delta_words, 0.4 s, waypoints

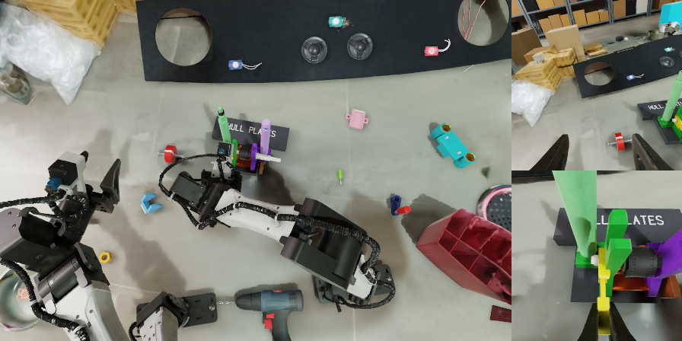R -76 756 252, 13 65 75, 99 0 -17, 9. L -305 533 192, 17 18 97, 97 16 -20, 59. Camera 829, 0 95 31, 100 0 0

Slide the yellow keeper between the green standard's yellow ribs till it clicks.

R right 1 away 4 tipaway 0 close 9 L right 0 tipaway 0 open 1
